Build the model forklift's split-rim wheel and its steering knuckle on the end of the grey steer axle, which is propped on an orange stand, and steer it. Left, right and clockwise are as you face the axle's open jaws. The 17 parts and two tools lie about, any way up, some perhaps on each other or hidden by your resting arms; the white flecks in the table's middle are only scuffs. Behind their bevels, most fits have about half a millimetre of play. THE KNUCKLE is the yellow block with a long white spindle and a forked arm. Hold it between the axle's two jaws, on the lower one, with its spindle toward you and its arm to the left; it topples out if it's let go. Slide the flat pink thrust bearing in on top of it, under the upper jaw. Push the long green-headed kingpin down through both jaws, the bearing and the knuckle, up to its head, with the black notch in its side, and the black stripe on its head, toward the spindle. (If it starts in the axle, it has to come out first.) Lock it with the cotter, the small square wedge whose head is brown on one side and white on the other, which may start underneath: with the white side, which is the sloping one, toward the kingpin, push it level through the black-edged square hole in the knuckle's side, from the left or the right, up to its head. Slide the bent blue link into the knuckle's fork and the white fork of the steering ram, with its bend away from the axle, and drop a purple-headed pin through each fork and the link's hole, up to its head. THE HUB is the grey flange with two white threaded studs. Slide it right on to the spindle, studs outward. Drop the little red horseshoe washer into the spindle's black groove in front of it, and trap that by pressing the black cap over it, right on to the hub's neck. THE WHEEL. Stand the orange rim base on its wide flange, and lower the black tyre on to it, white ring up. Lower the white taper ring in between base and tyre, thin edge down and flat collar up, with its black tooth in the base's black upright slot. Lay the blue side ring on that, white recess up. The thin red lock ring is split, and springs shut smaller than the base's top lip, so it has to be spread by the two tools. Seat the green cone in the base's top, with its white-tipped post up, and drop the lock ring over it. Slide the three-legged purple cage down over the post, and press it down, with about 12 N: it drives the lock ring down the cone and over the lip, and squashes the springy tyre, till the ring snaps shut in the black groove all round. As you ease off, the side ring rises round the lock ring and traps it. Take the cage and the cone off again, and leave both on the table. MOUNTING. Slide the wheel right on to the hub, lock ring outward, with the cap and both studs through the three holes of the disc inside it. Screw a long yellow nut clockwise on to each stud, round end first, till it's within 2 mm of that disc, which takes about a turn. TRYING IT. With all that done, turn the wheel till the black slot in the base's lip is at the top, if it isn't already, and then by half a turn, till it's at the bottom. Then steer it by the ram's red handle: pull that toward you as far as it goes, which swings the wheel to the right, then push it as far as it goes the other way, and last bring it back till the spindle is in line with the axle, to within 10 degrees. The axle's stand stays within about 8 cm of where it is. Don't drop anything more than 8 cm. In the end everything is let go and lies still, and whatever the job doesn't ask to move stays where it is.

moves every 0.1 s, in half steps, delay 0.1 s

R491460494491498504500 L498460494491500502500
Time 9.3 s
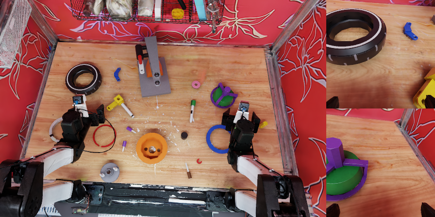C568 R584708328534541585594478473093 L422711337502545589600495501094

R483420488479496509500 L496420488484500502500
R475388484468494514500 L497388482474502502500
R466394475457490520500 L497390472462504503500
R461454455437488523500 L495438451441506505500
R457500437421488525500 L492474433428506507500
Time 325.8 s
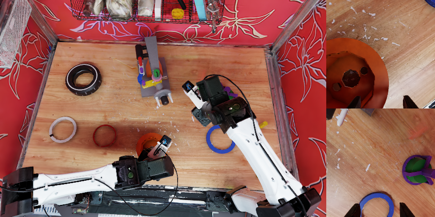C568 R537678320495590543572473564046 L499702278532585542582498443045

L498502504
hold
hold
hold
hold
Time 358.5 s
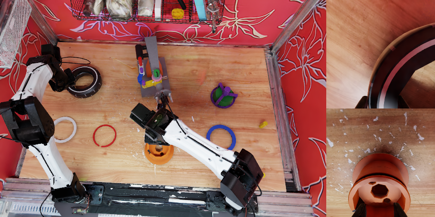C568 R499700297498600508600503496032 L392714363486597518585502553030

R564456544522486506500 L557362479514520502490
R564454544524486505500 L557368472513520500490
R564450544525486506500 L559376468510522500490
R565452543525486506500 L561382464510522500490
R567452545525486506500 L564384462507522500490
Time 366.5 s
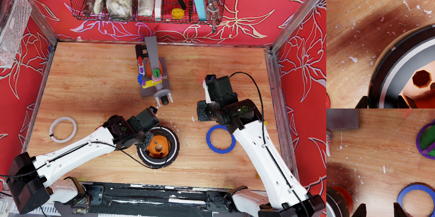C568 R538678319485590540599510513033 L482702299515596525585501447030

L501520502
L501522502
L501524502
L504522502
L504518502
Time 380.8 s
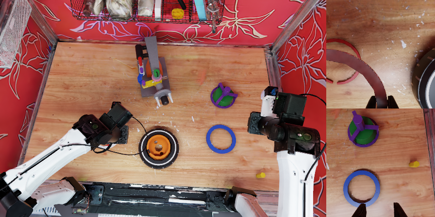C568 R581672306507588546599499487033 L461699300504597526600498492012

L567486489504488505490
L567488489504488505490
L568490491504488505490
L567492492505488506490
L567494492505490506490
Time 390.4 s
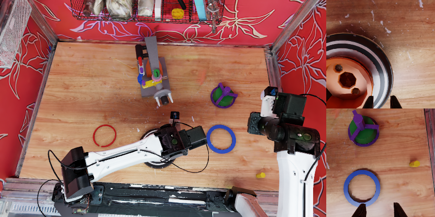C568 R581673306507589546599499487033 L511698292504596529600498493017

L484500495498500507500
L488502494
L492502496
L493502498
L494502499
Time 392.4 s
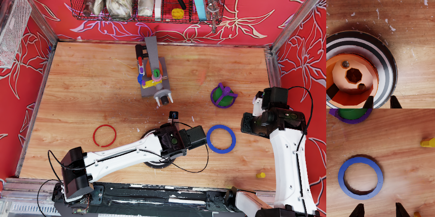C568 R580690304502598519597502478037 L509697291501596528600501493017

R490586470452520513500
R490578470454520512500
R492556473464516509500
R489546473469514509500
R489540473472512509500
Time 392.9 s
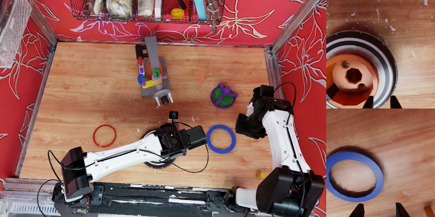C568 R580704302498600495595501468037 L509697291501596528600501493017

R489540473472510509500
R489536473473510511500
R487530472474508509500
R488524474477508510500
R489524473479508509500
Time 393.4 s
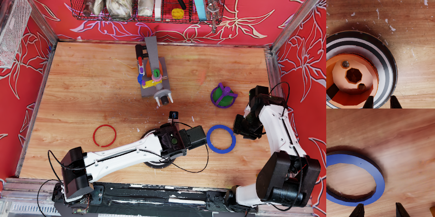C568 R579710301495599486593500464037 L509697291501596528600501493017

R489522473478508507500
R489522473478508507500
R491520474479506509500
R491514474482506506500
R492508476485504506500
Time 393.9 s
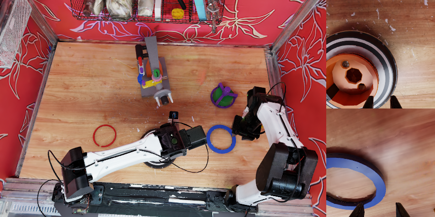C568 R578714301493598480592499462037 L509697291501596528600501493017

R491504479486504505500
R491504479486504505500
R493504478486504505500
R491504479486504505500
R493502480488504504500
R495500484492502503500
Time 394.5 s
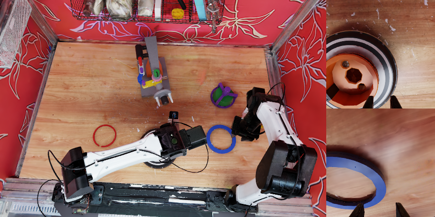C568 R578715299491597477592499461037 L509697291501596528600501493017

R497498490
R499498496
hold
hold
hold
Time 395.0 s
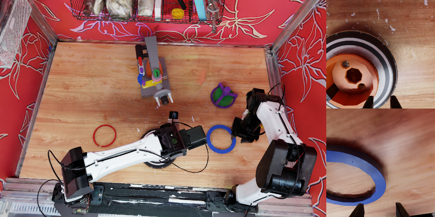C568 R577715298490596474592499460037 L509697291501596528600501493017

hold
R499516496500502500500
R498528491
R498534491
R498532501504504499500
R500528510507504500500
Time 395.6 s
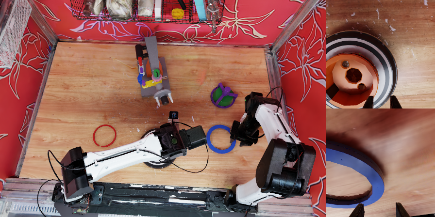C568 R577718294489595471591498459037 L509697291501596528600501493017

R500526510507504500500
R502522509506502501500
R502522509
R499522508
R498524507
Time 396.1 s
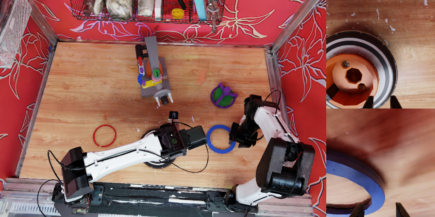C568 R576721294488595472591499458037 L509697291501596528600501493017

R499520508
R500514510
R501510512
R500508510
R499506508
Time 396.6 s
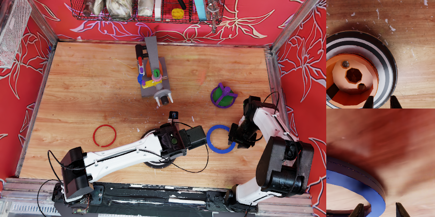C568 R576723294488595473591499458037 L509697291501596528600501493017

R500506507
R499506506
R500504503
hold
hold
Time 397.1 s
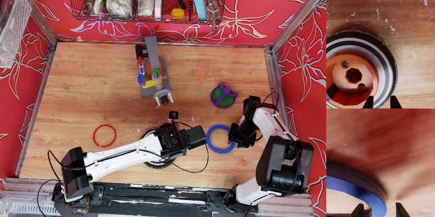C568 R576724295488596474591500457037 L509697291501596528600501493017

R500500500500500500463
R500500500500500500463
R500500500500500500484
R500500500500500500486
R500500500500500500486
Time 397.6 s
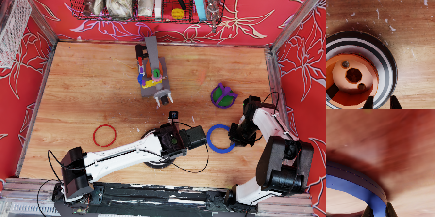C568 R576724295488596474590500457015 L509697291501596528600501493017

R500500500500500500486
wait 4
R496472501504498499490 L493486498508514494514
R493444500507494500490 L486474495514528489514
R481422505517488502490 L480460497521540484508
R470404510528482504490 L489448506524548479500
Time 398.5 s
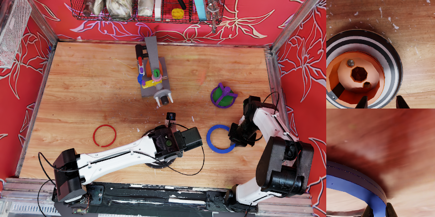C568 R576722294488596474591500458015 L506696290504596529599500488030

R460406513539476505490 L497448510527550477500
R453416511543470507490 L500454513529552478500
R450428510544468509490 L501458512530552480500
R448440507544466512490 L503456510530554480500
R447444513546466511490 L502452513530554480500
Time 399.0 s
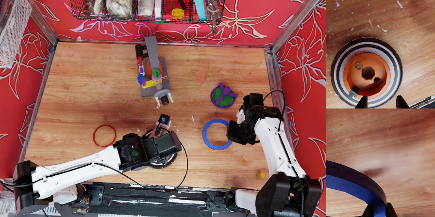C568 R569707297488599496595511472015 L500687288526589538591491459030

R447444520550466510490 L504450512529554478500
R445442524553466510490 L504450509529554478500
R447442526553466510490 L506450505529556478500
R446442528556466510490 L507450502529556478500
R445440530556466510490 L508448501529558478500
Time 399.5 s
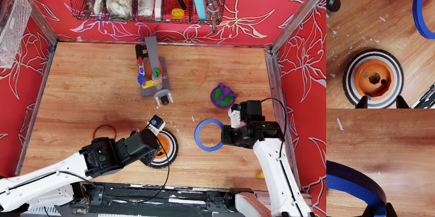C568 R559699297481596518598520495015 L495678288547579540575489434030

R445438530556466510490 L507446500529558478500
R443434531558466511490 L508444497529558478500
R444434532558466511490 L506444495530560477500
R443432531561466511490 L507444492530562477500
R443428534561466511490 L506446491530562477500
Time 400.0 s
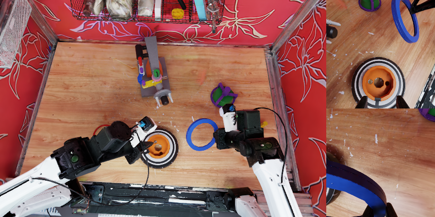C568 R550692299470587539595524519015 L490670288565567535552493415030

R441424532563466510490 L506444488529564475500
R440420533564466512490 L505444486531564474500
R441418532564466512490 L504442482531564474500
R440416530565466513490 L503442480532566476500
R440414530567466512490 L500440477532566476500
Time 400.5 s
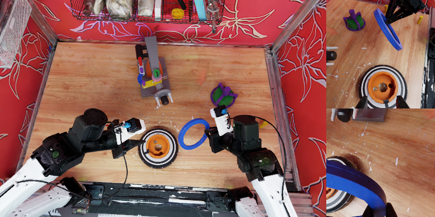C568 R540684301457573554588520542015 L485662288580555522526501403030

R439410529568466514490 L497438477531566474500
R439406526568466514490 L496432475532568473500
R439402526569466515490 L493434475529568473500
R440398523571466514490 L491440474528568474500
R440396520571466514490 L498454474521552479500
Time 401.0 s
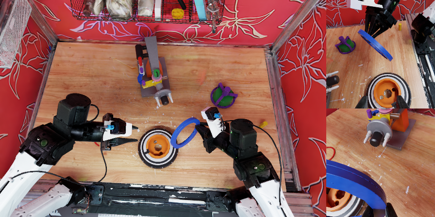C568 R531678304443554562577511562015 L481654288590544504497516401030

R439394516572466516490 L503468475514538482500
R438392514572466516490 L507480477508526487500
R440396513572466516490 L508482487504518489500
R441396512572466516490 L508482494503512490500
R443394508572466516490 L509482498503510490500
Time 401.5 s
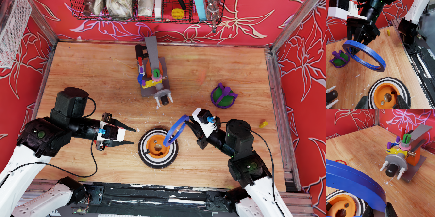C568 R520669307428532561564495577015 L480651284591540492482522404030

R442392504575466516490 L507484500501508492500
R444390500575466516490 L504490502501506494500
R445392497575466516490 L502494503
R448390494573466517490
R451392492572468518490
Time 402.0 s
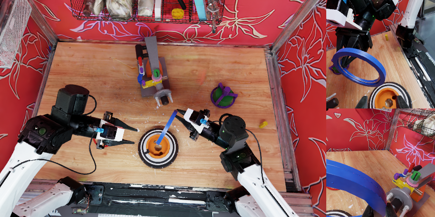C568 R510661310415512552548476584015 L481649284593536488479524405030

R459390489569472518490
R465390487565476516490
R478396484555482516490
R481402485549486515490
R485416486542488513490
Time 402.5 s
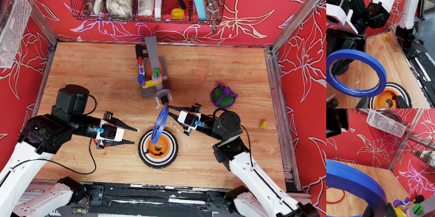C568 R503654310408497540537459583015 L481649284593536488478524405030

R484422489541488511490
R486426491538490511490
R486428491538490511490
R486428491537490512490
R490432490534492512490
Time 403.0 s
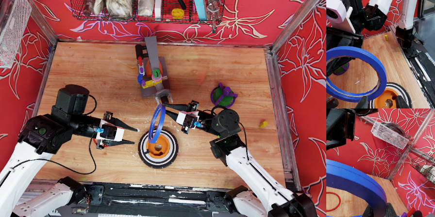C568 R500650310406491532532451581015 L481649284593536488478524405030

R494438489530496510490
R498442487526498508490
R499446488523498507490
R500446490522500509490
R501448492522500509490
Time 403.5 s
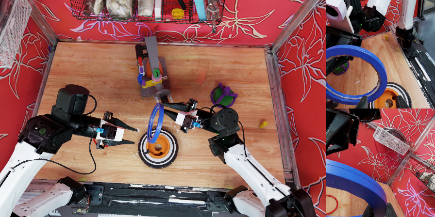C568 R498648310405488529531447579015 L481649284593536488478524405030

R501454492519500508490
R501468494512500506490
R502482496507502502490
R500492497
hold
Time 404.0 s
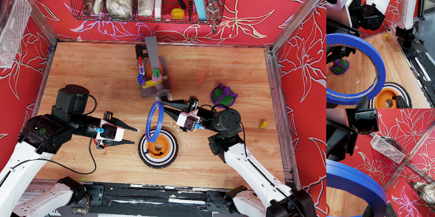C568 R498642309405483527532442575015 L481649284593536488479524405030

hold
R501504504
R501506504
R501504504
R501504502
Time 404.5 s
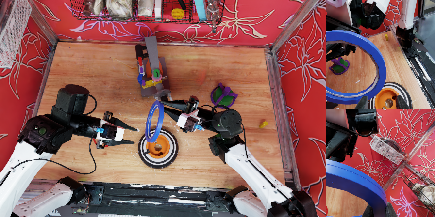C568 R498641309406482527533441574015 L481649284593536488479524405030

R501504502
hold
hold
hold
L516502495497498500500
L530506490496496501500
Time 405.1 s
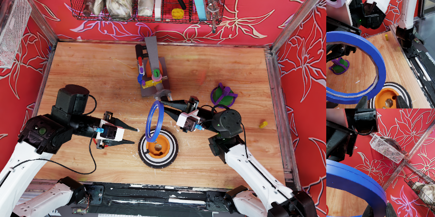C568 R498642309406483528533442574015 L481649284593536488479524405030

L536508491494494499500
L534512489494494499500
L528510497494494499500
L524506499497494500500
L520506497
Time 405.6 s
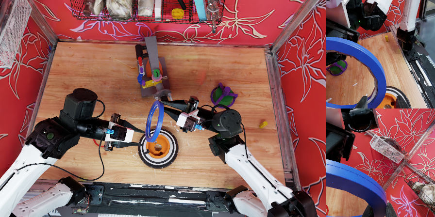C568 R498642309406483528533442574015 L487650283593536489480521404030

L520510497
L519514495
L520514497
L515514496
L510512497
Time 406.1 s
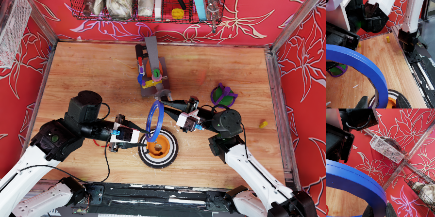C568 R498642309406483528533442574015 L490650283593536490482521404030

L506512498
L506510498
L505510496
L505512496
L504510495
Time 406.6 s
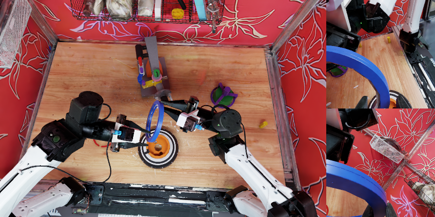C568 R498642309406483528533442574015 L491651283593536491482521404030

L503506498
hold
hold
hold
L499500498499500498469
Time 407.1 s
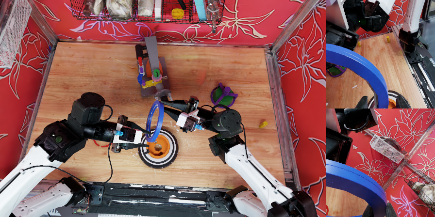C568 R498642309406483528533442574015 L491652283593536491482520404030

L499500498499500498469
L499500498500500500487
L499498498500500500490
L499498498500500500490
L499498498500500500490
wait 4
R499502498498498501516
R499502498498498501516
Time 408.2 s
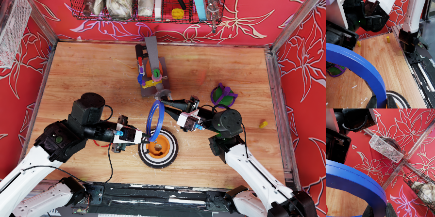C568 R499642309406482528533442574016 L491652283593536491482520404010

R499502498500498500514
R500504503
R501506504
R499506506
R499506506
R499506506
R501506504
R501504504
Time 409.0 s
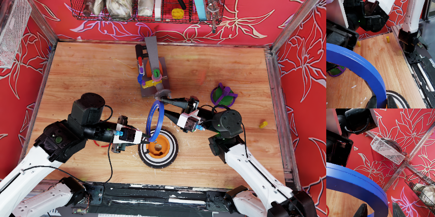C568 R498641308405482527532442575030 L491652282593536490482520404010

R501502504
hold
hold
hold
hold
R522504496
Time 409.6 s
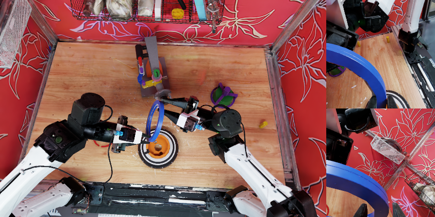C568 R498642309405482527532441575030 L491652282593536490482520404010

R546508491
R562512483500502500500
R567500469
R558488484494502505500
R553486507480508507500
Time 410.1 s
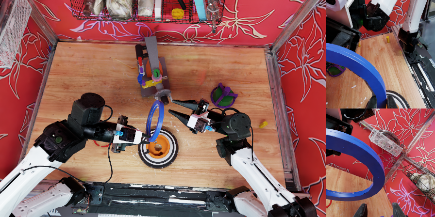C568 R508646309406485532534443575030 L491652282593536490482520404010

R539490531468514507500 L500522497502500516490
R528498544459518506500 L501546494503500530490
R519498551456522505500 L502568493505500544490
R516492558456528505500 L500588497504498552490
R516498561457530503500 L496600498504496558490
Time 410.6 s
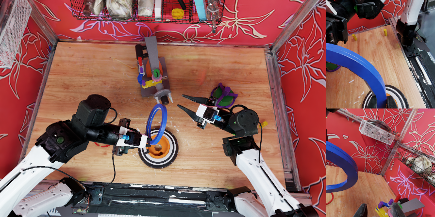C568 R514648316410490543543459581030 L492656281588547490479519404010

R517506562456532501500 L493600500505496559490
R522514559454534499500 L492596499508496560490
R521522554452534496500 L491594502508496560490
R513520538465524497500 L488592501508496560490
R507510522477516500500 L487592502508496560490
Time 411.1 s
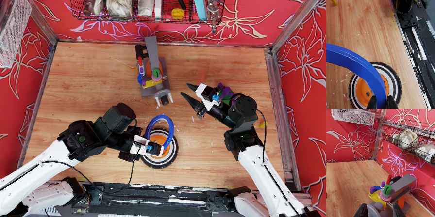C568 R518650326421505560558479578030 L493672278567574492474513404010

R503504510488508501500 L486592501506496561490
R501492504494504502500 L484590499506496561490
R498484501 L484588499506494561490
R497480500 L482582499505494556490
R497478500 L481562502504494545490
